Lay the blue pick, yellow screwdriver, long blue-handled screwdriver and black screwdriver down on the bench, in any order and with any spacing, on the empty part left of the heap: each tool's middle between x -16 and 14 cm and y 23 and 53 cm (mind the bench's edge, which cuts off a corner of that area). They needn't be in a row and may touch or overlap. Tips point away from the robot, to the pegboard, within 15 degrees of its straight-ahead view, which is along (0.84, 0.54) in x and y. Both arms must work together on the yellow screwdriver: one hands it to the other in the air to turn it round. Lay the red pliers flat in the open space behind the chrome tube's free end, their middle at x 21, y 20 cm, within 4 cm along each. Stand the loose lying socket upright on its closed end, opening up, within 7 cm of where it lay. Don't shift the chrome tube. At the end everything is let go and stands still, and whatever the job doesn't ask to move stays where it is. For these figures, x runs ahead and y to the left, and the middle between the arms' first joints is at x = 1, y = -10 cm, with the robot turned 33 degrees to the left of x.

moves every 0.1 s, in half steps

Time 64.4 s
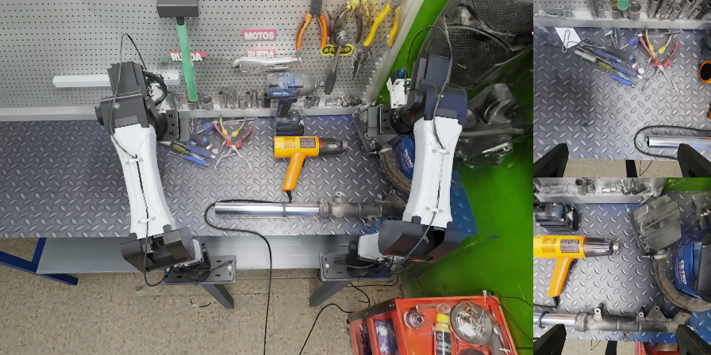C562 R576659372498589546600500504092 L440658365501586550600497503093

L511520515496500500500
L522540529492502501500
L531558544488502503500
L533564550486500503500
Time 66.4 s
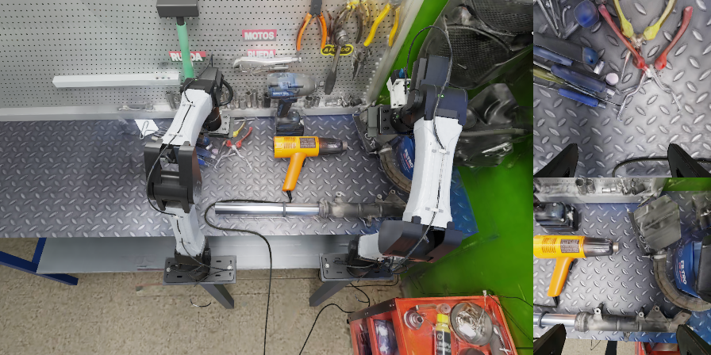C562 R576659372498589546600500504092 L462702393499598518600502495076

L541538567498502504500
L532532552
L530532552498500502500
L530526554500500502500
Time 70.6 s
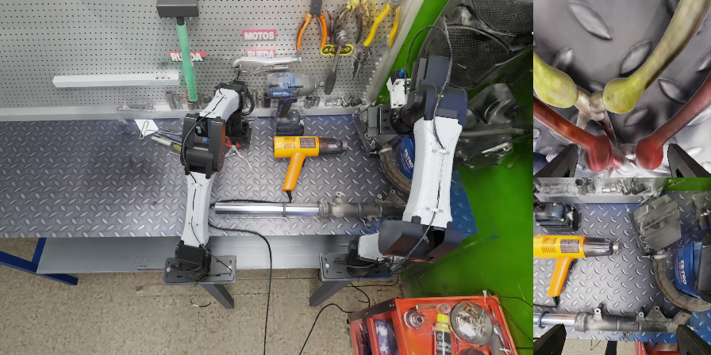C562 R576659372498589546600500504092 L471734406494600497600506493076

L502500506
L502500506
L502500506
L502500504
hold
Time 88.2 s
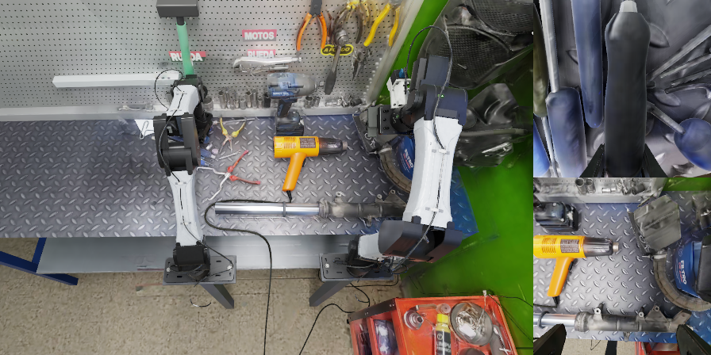C562 R576659372498589546600500504092 L443733412499600502533498594028

L499436514516500501490
L499436514516500503490
L499440514516500503490
L499456512512500501490
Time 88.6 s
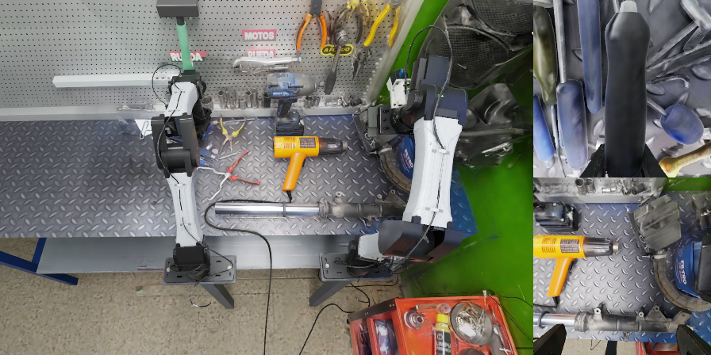C562 R576659372498589546600500504092 L443726414499600508533493594028

L500478506
hold
L500506500
L500506500
L500506498
L500506498
L500506498
L500506498
L500506498
L500504498
L500504498
L487504481498508500490
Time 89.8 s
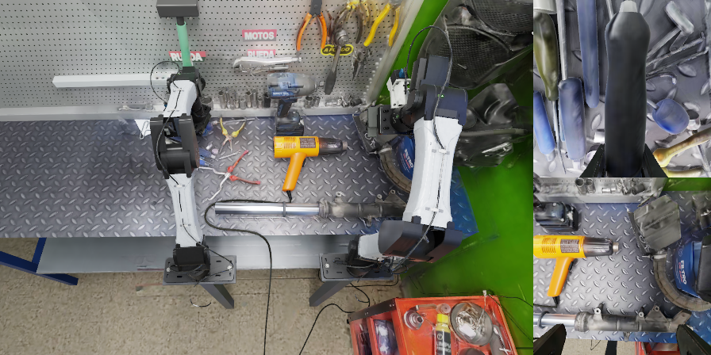C562 R576659372498589546600500504092 L443724414499600510534491594028

L474504464496516502490
L456504441496528502490
L444494436500536502490
L448486443502538502490
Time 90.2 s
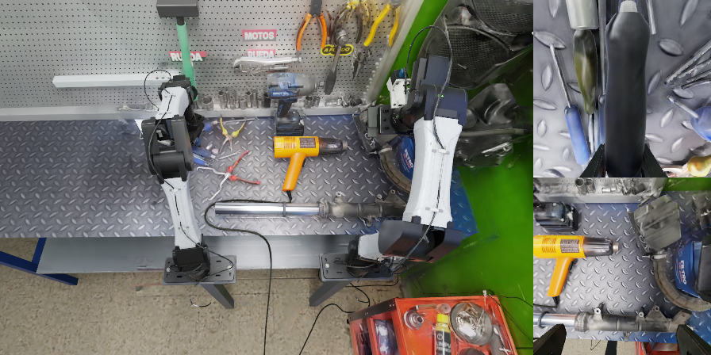C562 R576659372498589546600500504092 L436726405499600506542495591028

L452486443502542500490
L456492439502546500490
L460498439500544500490
L458498437500544500490
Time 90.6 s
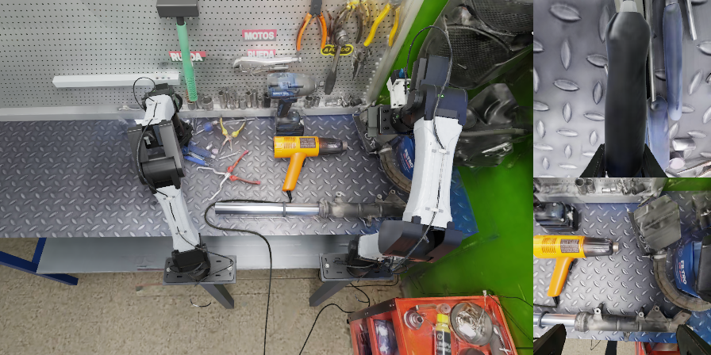C562 R576659372498589546600500504092 L428725395500600505557496582028

L456498437502546500490
L460498441502544498490
L456496439502546498490
L456498437502548500490
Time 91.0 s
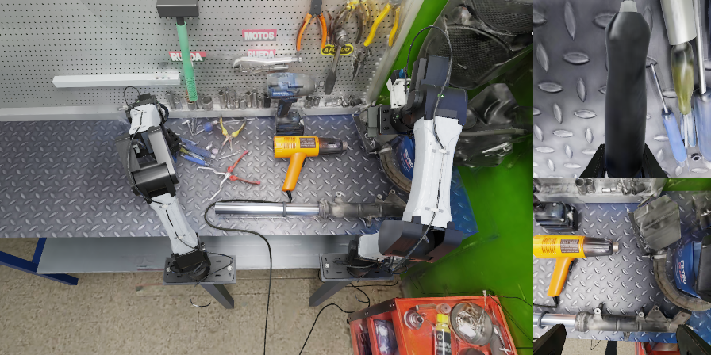C562 R576659372498589546600500504092 L420724386500600504569496573028

L462498440502546500490
L460498441502548500490
L458500439500550500490
L460502443500546498490
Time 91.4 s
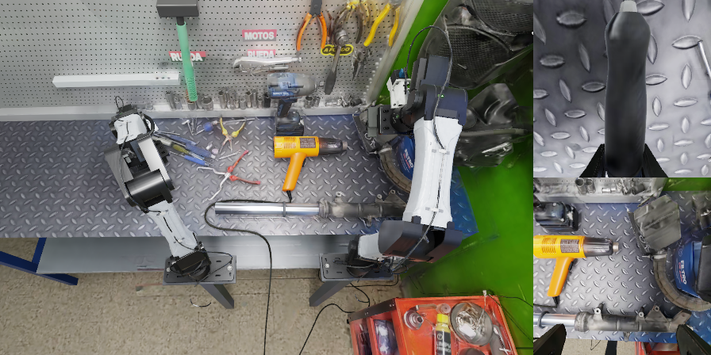C562 R576659372498589546600500504092 L412724375501600503581497559028

L458502439500546498490
L460502435500548500490
L464502438502546500490
L462502438502548500490
